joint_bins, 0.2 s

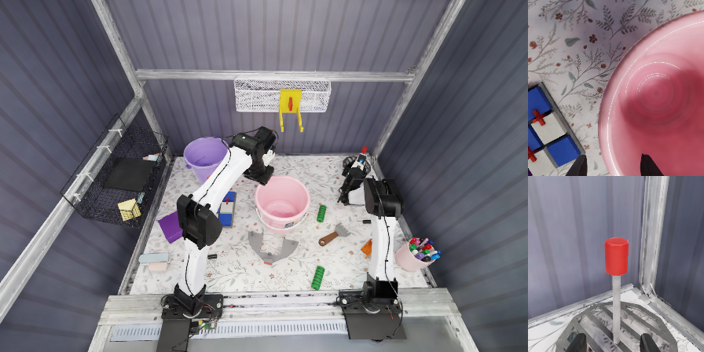R joints -3 140 74 66 26 0, 591 -421 97, 86 -51 0, -51 -86 0, 37. L joints -33 119 129 -83 -1 -3, 382 67 234, 26 -14 -96, -49 -87 -1, 38. Camera -141 71 878, 64 -2 -76, -2 -100 1

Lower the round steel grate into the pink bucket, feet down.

128 129 129 128 128 128 103 128 128 129 128 128 128 106
